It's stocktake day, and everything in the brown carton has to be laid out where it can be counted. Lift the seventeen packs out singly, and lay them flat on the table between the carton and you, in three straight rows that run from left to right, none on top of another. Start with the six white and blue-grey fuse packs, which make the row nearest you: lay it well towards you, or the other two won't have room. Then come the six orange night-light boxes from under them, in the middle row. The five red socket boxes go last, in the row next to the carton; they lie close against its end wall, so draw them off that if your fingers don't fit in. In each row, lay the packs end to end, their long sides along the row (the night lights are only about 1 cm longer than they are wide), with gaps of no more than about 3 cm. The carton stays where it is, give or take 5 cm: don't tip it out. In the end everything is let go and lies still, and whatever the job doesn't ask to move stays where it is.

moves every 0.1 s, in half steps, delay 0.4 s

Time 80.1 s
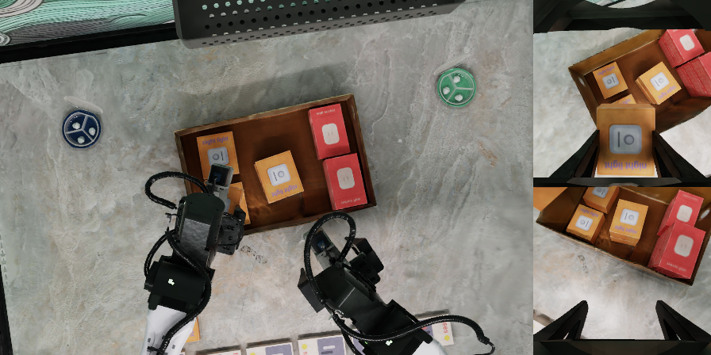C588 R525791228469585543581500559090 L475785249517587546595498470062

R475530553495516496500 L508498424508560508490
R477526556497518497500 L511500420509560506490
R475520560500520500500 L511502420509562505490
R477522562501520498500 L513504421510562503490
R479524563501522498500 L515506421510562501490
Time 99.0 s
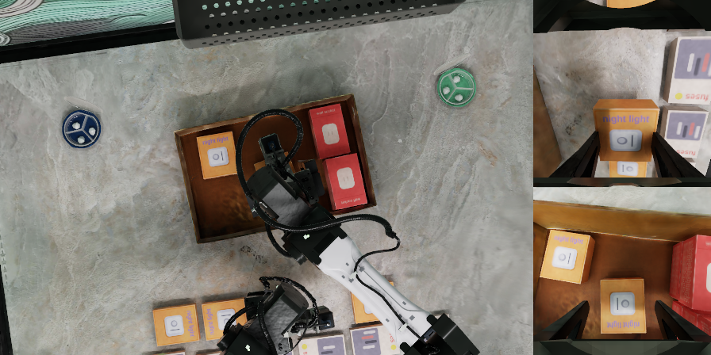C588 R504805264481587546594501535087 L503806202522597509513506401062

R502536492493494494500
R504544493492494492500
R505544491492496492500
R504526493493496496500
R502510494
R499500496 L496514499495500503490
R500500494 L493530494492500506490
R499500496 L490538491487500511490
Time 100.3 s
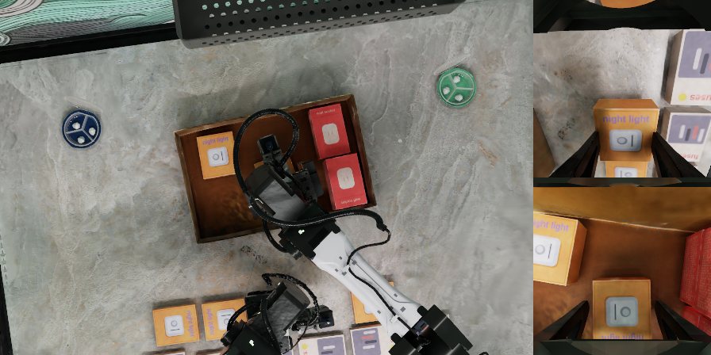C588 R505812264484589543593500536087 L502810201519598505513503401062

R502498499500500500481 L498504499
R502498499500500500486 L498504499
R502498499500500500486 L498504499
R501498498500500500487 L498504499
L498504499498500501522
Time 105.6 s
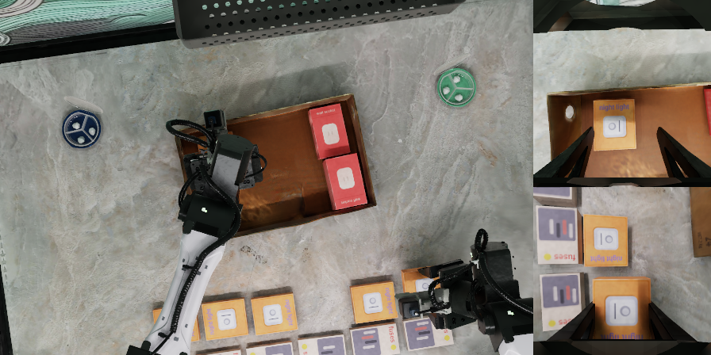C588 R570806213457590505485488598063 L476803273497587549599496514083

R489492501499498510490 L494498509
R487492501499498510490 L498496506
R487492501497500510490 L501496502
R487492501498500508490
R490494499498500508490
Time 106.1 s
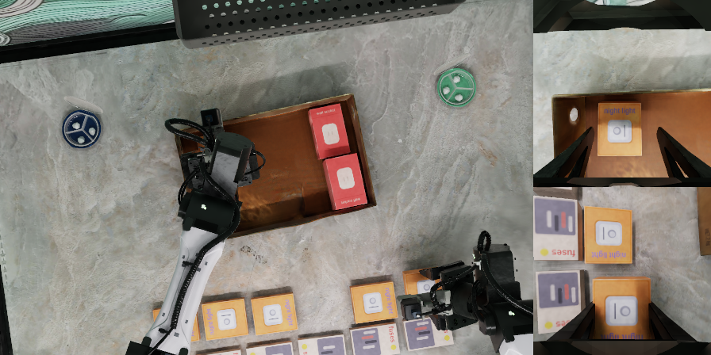C588 R571808212457590505484487598063 L473804274493587549599499516083

R494494500
R496496501
hold
hold
hold
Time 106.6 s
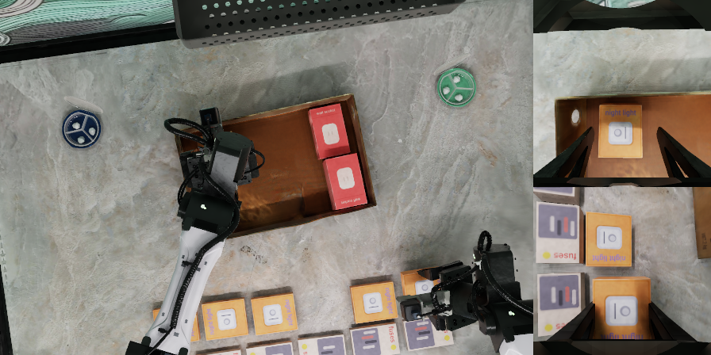C588 R570808212454589505484486598063 L473804274492587550599499517083

hold
hold
hold
hold
hold
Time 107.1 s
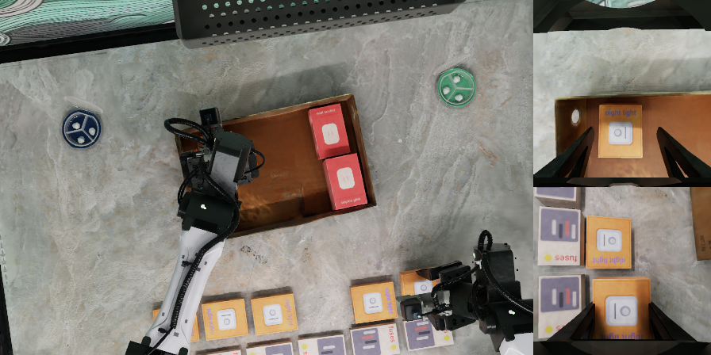C588 R569807212453588504484487598063 L473804274492587550599499517083

R502516492490500497490 L498504499500502500491
R502532484480500497490 L494508500498502499491
R504542478472500495490 L494520498496502499495
R503540474472500497490 L493532496494502500500
R503530480480500497490 L495542495491502502500
R502522484486500496490 L496552491489502503500
R501512490492500498490 L498550491489502503500
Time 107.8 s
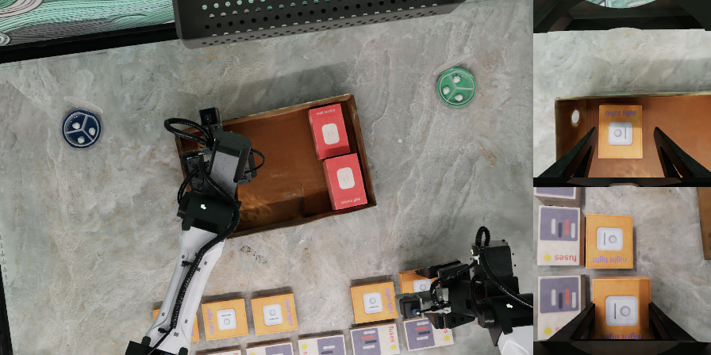C588 R569810212453588499484492598063 L473804274492586550599499517075

R503510490494500498490 L498540491491502502500
R503510490494500498514 L498526493494502500500
R503510490494500498514 L500518494
R503510490495500496510 L500516494
R502508492 L500516494
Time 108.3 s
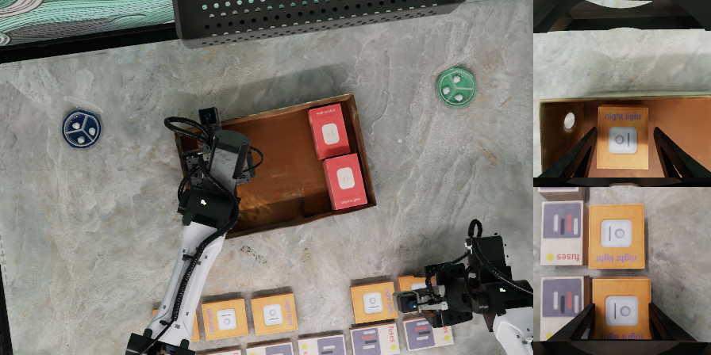C588 R569814210454588491484502599063 L472809274492588547598500517075

R502506494 L500516494
R504506495 L500516494
R505506495 L498516493
R506506493 L497516495
R500488494501500498500 L497514495
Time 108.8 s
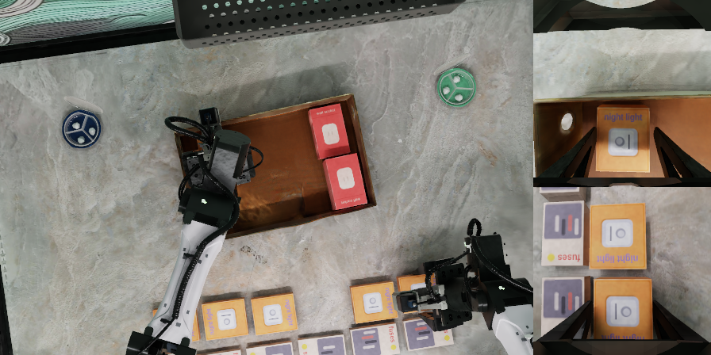C588 R569815209454588489484504599076 L472809274492588546598500517075

R493468494502500499500 L497510495
R485440496504506499500 L499506496
R477416500504512499500
R471416515503524497494 L501500498499500502475
R471428521499534496494 L500498500500500500475
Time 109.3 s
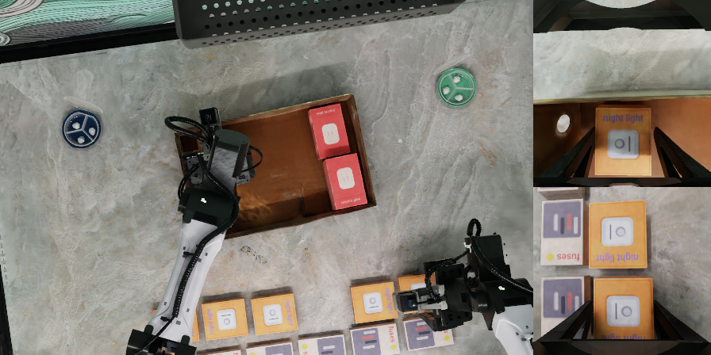C588 R570815209455588489485504599076 L472811274492589545599500517075

R471446529493542494500 L500500500500500500484
R471454538495548495500 L501498498500500500488
R470458548497550495500 L501476502504500499488
R469460554500550494500 L502452507509500498488
R472464559502548494500 L504422507516502496490
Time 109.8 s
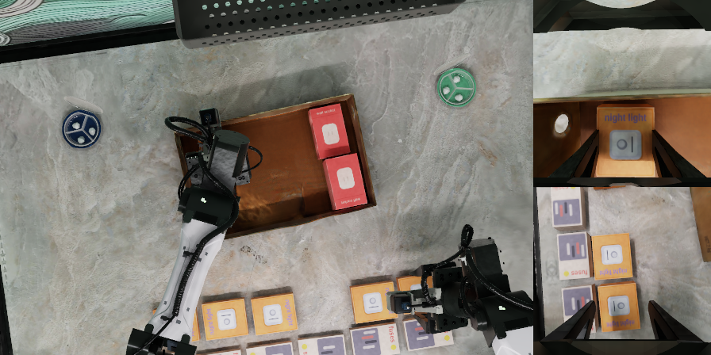C588 R565803211455589496494501600070 L472811273492589545599500517063

R471470561503544497500 L504392507522502496490
R477476556505540497500 L506372508527504493490
R474476559505540497500 L512352501529516491490
R470472566507540498500 L517350492532530490490
R474474559508532500500 L517380492527528491490
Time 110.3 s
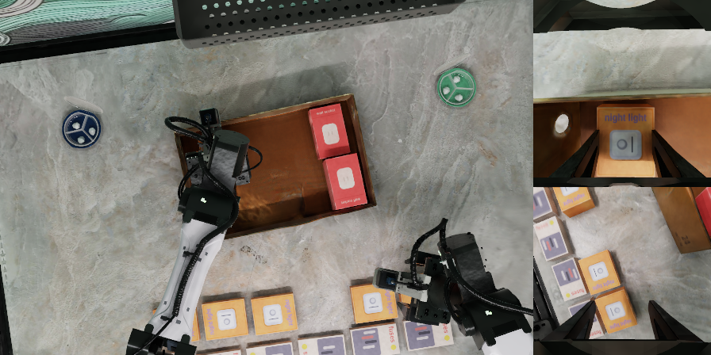C588 R560797217460591503521506598070 L472811273492589545599500516062

R473476561508536500500 L521400477523534492490
R470476564508540500500 L528412464521542493490
R461474574509544498500 L539428442516550496490
R458474580509546498500 L546426438516554496490
R460474580508548500500 L552430438515556498490
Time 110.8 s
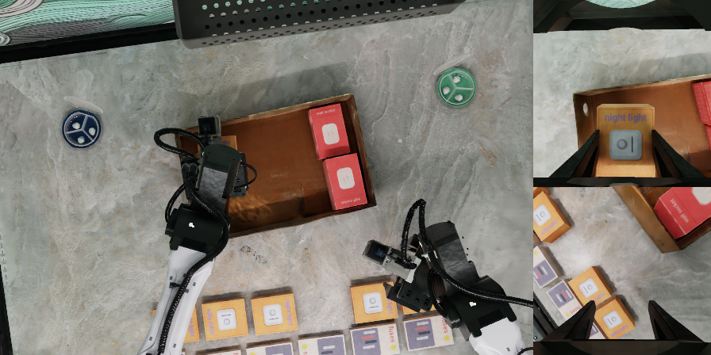C588 R556796224465593510542506591070 L473795270501584554600496505062

R462476579508550500500 L557438437513556499490
R464476577508550500500 L564450432510558501490
R463474577508550500500 L570458426506560502490
R463474577508550500500 L569464421505560504490
R464476573506550500500 L566466418503558503490
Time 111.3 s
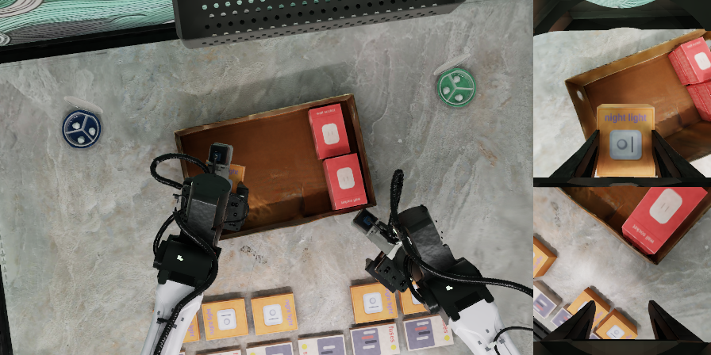C588 R550795234472595516563506577070 L476791258515585551598496478062

R467478570504548501500 L566470418505558504490
R470480566504548501500 L566470418505558504490
R470482564504550499500 L568474419506558502490
R471482562502550499500 L568474419506556502490
R471492561501544496500 L569476421507556498490
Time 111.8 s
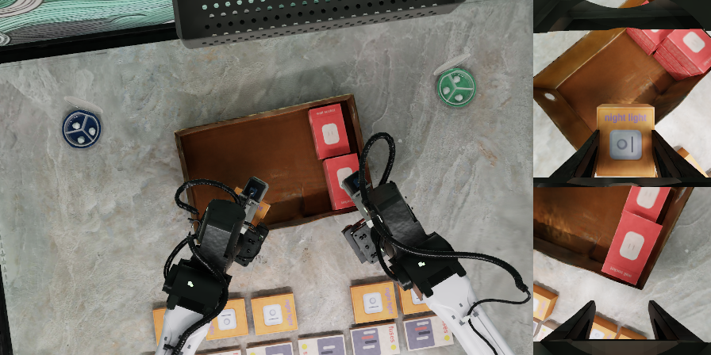C588 R543793245479595523583505556070 L486790245527587542585499447062

R476502558499538496500 L569476421509556496490
R488514542498526493500 L570478424508558494490
R497520528498518493500 L572478426508558492490
R500510515502510494500 L575476429509558490490
R498496514505506497500 L576480427508558488490
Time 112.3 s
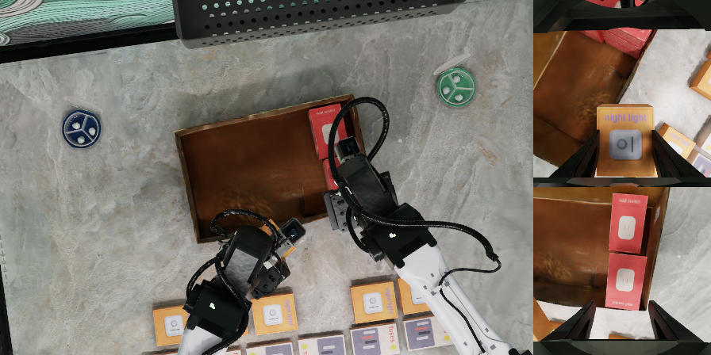C588 R536792257486595527595505531070 L498793231535589530562502422062

R496486515506502500500 L578482428508554488490
R496486515508500500500 L579484430508550486490
R495486517508500500500 L578492434508536488490
R496488515508500500500 L573498443506524487490
R494488515508500500500 L559496460504512486490
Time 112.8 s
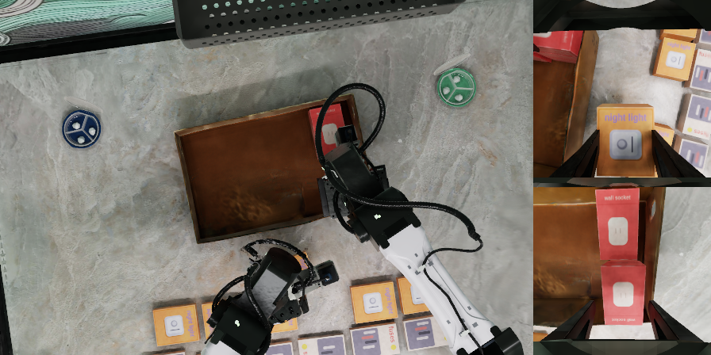C588 R536796259492597523597503522070 L510795219542589517532503405062

R494492513506500500500 L544502477503504488490
R495496509 L534508489503500488490
R496500505 L530514489503500490490
R498502501 L529514491502500492490
L526506495502500492490
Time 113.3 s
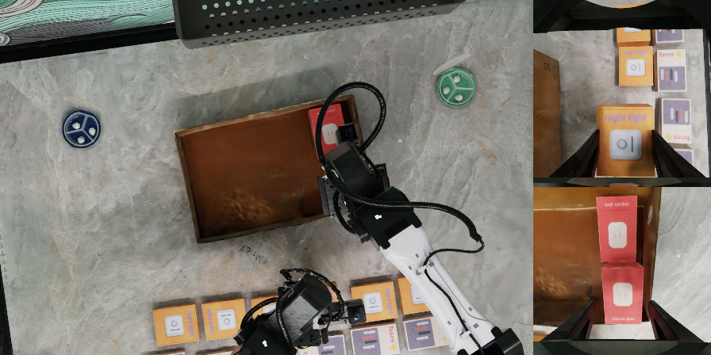C588 R536795260492597525598502522070 L522799207546588509513504401062

L523500500504498493490
L518500501504498493490
L516504500502498492490
L515506498502498492490
L515506498502500494490
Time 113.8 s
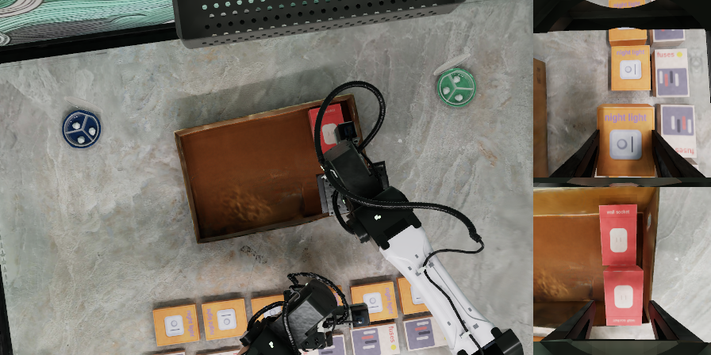C588 R535794261492596527598502522070 L524804205548588509512503401062

L516498500502500492490
L518490501502500492490
L516486500502500492490
L515486498502500494490
L515486498502500494490
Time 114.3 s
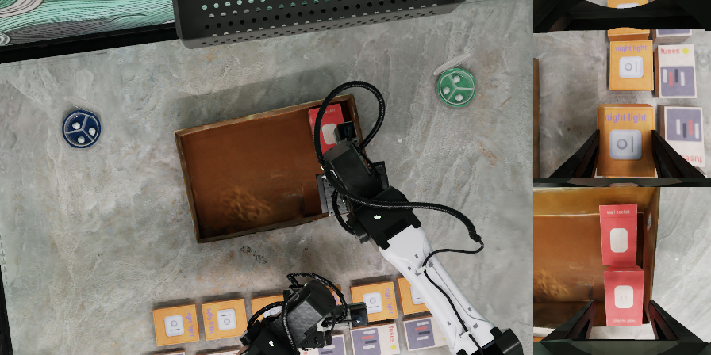C588 R535794261492596527598502522070 L524807205548587509513503401062

L515486498502500494490
L513486499
L511488499
L508488500
L506490500
L504490501
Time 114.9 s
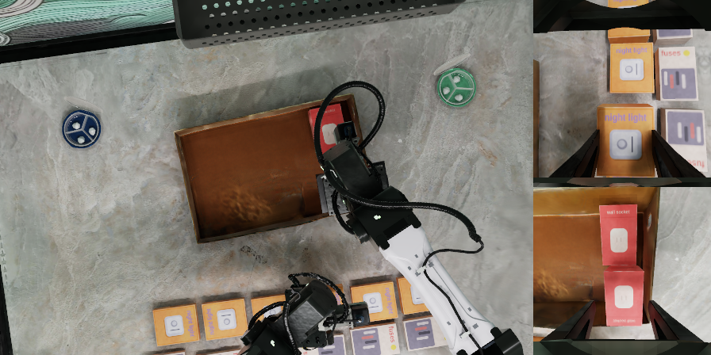C588 R535794261492596527598502522070 L525807205549587510513504401062

L504490501
L504492501
L504492501
L504492501
L502492501
L502492501
L501492502
L501496502
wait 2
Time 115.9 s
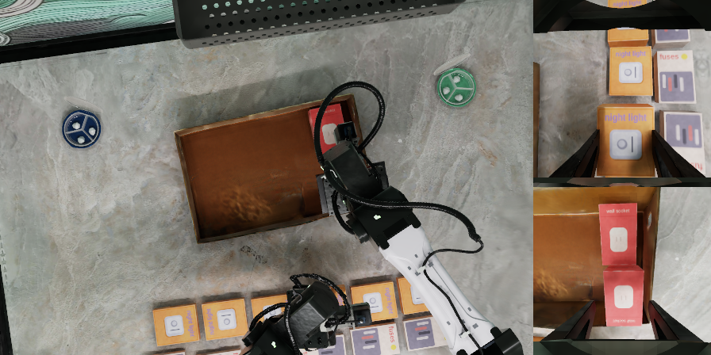C588 R535794261492596527598502522070 L526807205550586510513504401062

R500506500 L498512499497500503490
R500510500498498499500 L497526497494500507490
R500518500497498497500 L493536494491500510490
R499524502495500496500 L488548491486500515490
R499526502495500496500 L487554488486500515490
R499522502495500496500 L485552486488500513490
R499512502 L485542488491500512490
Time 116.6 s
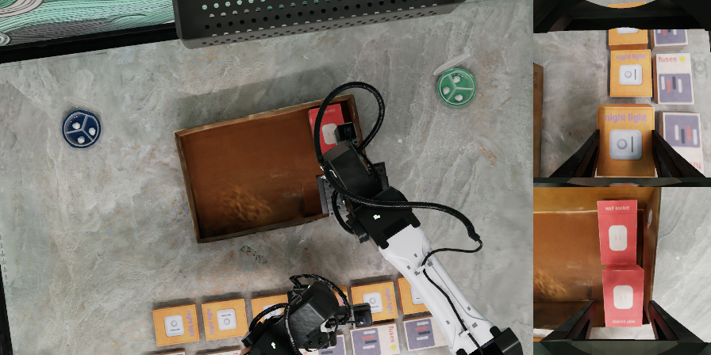C588 R535795261493596526598502522070 L527806205550586510513504401062

R499504502 L487536488491500510490
L487534488491500510522
L487534488491500510522
L487534488491500510516
L487534488491500510500
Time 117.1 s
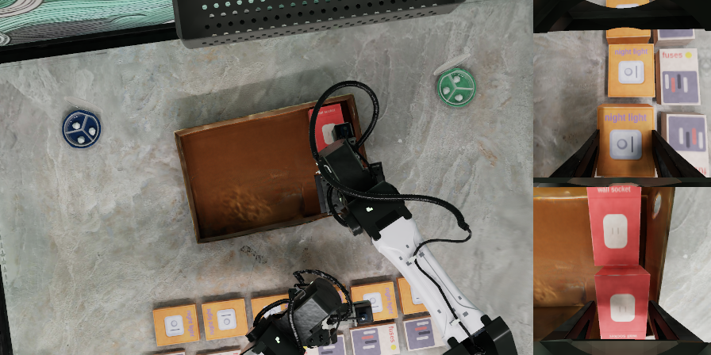C588 R536801260495597522598500522070 L527809205548587508513502401062

L487530488492500508500
L490520491494500507500
L493510494
L495506496
L497480495502500501500
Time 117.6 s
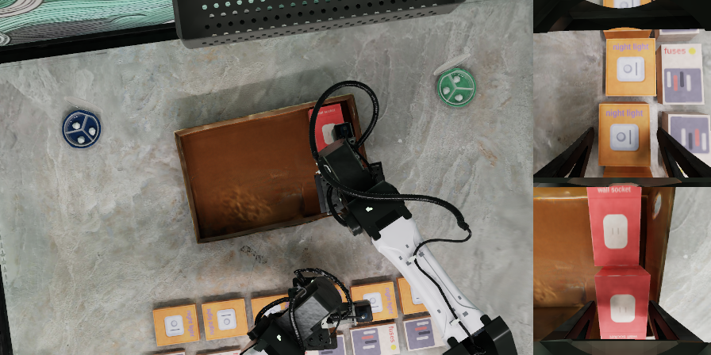C588 R536801260495597522598500522070 L526812205546588506513500401083

L500454494503500497500
L496426491
L494396490506500493500
L496394493508500494500
R500498500500500500475 L476406487505496495507
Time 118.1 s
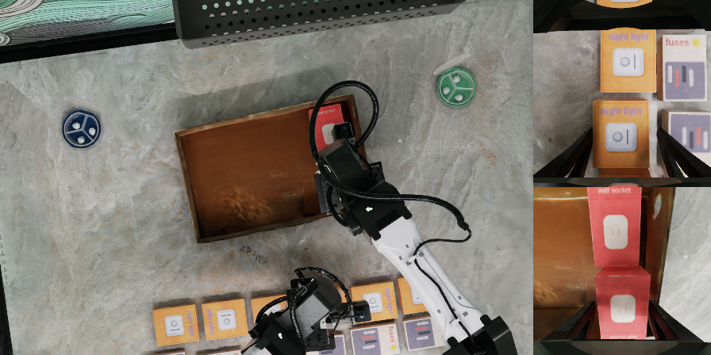C588 R535801260495597522598500522070 L525813203544590504513498401083

R500498500500500500475 L457424482502492499507
R498498499500500500487 L432440482500482500500
R498498499499500502488 L419452484500474500500
R498474501503498505488 L406470489499466502500
R495450503508496508488 L405480493499460504500
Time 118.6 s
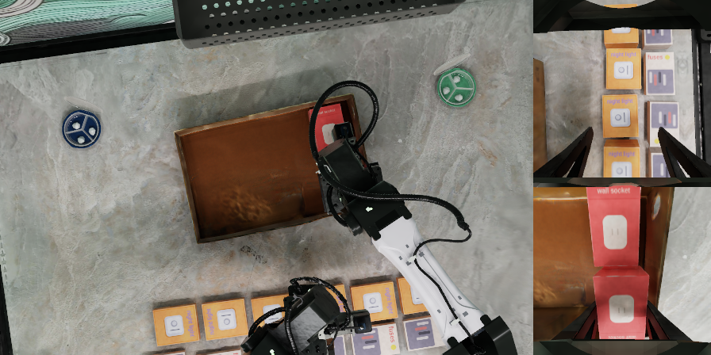C588 R536801261495597522598500522058 L523799202546588506513500401088

R497422503515482512490 L405486497501458504500
R495394503521468516490 L405486499503456503500
R501378498524456519490 L404488501503456503500
R505380495524450519490 L402490500503456503500
R526408480517446515490 L404492503503456503500
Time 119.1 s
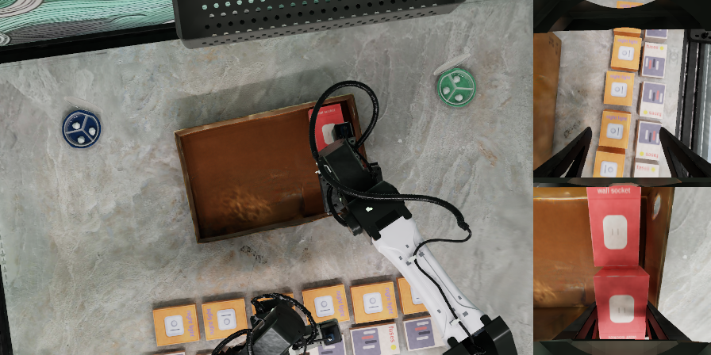C588 R536801261495597522597500523057 L509791197546588512527499404089

R538432467512442509490 L402496500503458505500
R548464455505440504490 L403498498503458505500
R549480449501438498490 L404500497501458504500
R550498445498438491490 L402500494501458504500
R551508443497438489490 L402500494501458504500
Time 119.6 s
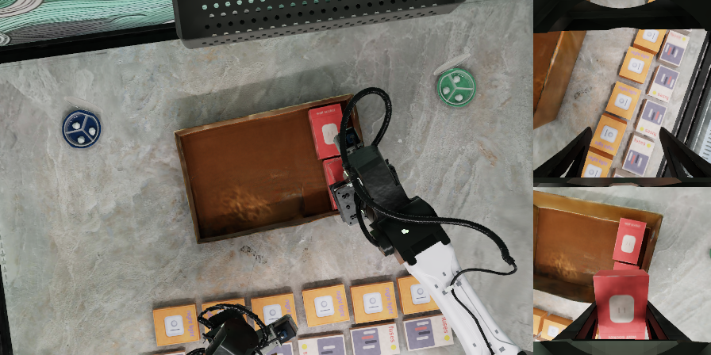C588 R538783260479593529589505546057 L492789196542588523551499414089

R552514439497438487490 L403502492501460504500
R553514442499438489490 L405504491501460504500
R553514442501438490490 L405504491500462506500
R555516442502438492490 L408504489500464506500
R553520442502438494490 L408504487501466504500
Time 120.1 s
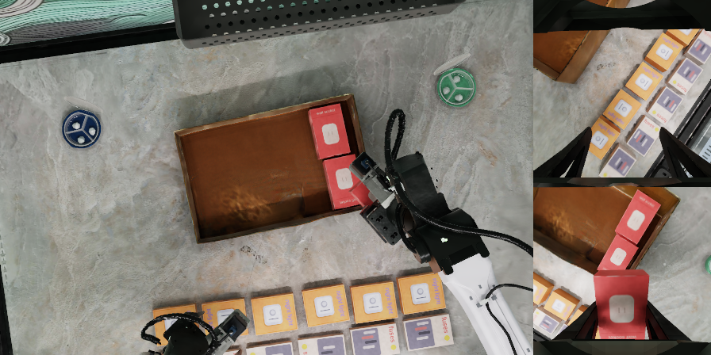C588 R549784252476595519569503573057 L474787195534588533571498430089

R553524444503438497490 L409506485501466504500
R547530449504436501490 L413506485499468504500
R544534452505436504490 L417504484499472502500
R534542459507436506490 L419506484501472502500
R523544469508438508490 L425504486501476502500
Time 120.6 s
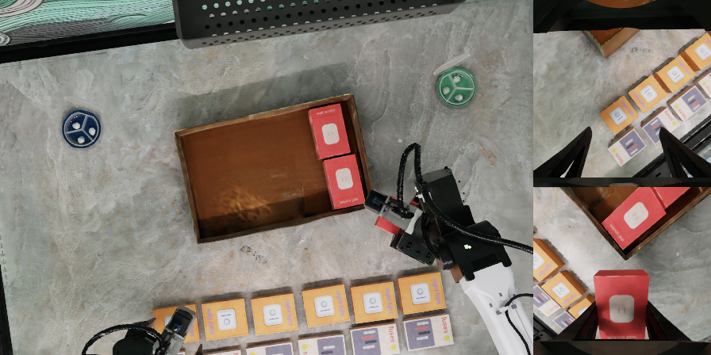C588 R561791242480598508541500591057 L454787194523588541588499453089

R508530479508450508490 L451504489501486502500
R499526489508460510490 L461504491502492501500
R493524494506466510490 L467506493502496501500
R494528490504472509490 L462504494
R495528488500478508490 L471504494503498503500
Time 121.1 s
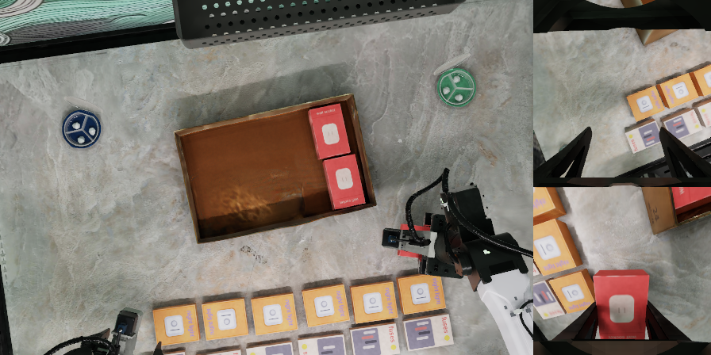C588 R570801233481598500508501600057 L437788191511589544597499476089

R495526488498482506490 L480502497
R494522490496488505490 L484502498
R495522488496492507490 L484504498
R495522486494494507490 L482506497
R494524484492496506490 L482506499
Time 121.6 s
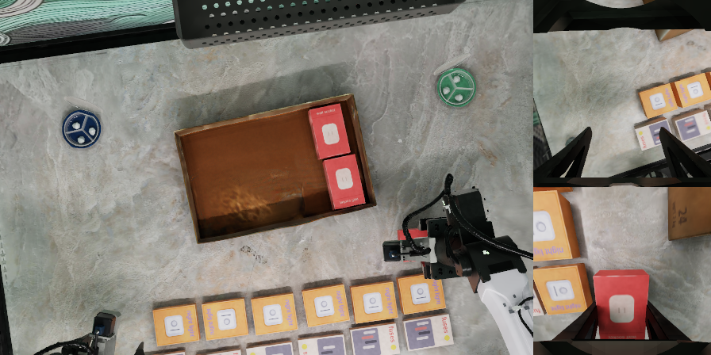C588 R570806233479598501489497599057 L430789190509589544598499482089

R494522486495496505490 L484506500
R494518486495496505490 L489504501
R494510486494498507490 L493502502505502504500
R495506488494498507490 L496500501
R495506486492498506490 L496502501
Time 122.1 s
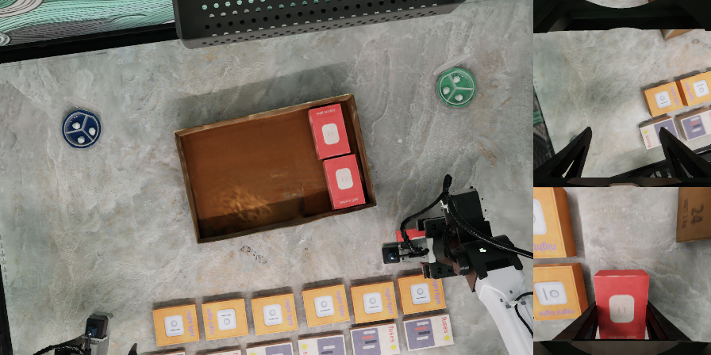C588 R570810233479598501485496599057 L426790189509589544598499483089

R494506484493498504490
R496506484493498504490
R496504484493500504490
R497504487493500502490 L498496501
R498502491
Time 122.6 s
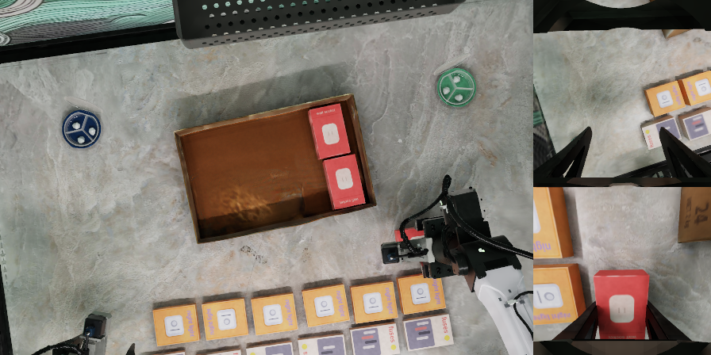C588 R570811233478598501485495599057 L426790189509589544598499482089

R502502494
R501500496
hold
hold
hold
